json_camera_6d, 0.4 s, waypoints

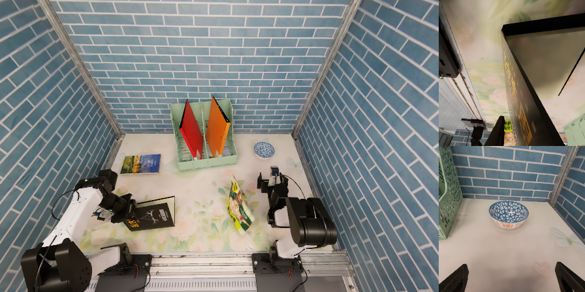R 251 142 918, 8 -61 79, 99 -1 -11, 91. L -343 287 769, 35 62 70, -14 -71 69, 23. Camera 899, 2 -64 -77
{"right": {"position": [0.251, 0.142, 0.918], "rotation": [-0.077, -0.794, -0.603, 0.994, -0.013, -0.109], "gripper": 0.091}, "left": {"position": [-0.343, 0.287, 0.769], "rotation": [-0.926, 0.343, 0.161, -0.141, -0.706, 0.694], "gripper": 0.023}}

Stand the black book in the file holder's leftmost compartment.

{"right": {"position": [0.251, 0.142, 0.918], "rotation": [-0.077, -0.794, -0.603, 0.994, -0.013, -0.109], "gripper": 0.091}, "left": {"position": [-0.343, 0.293, 0.762], "rotation": [-0.932, 0.328, 0.154, -0.123, -0.685, 0.718], "gripper": 0.000}}
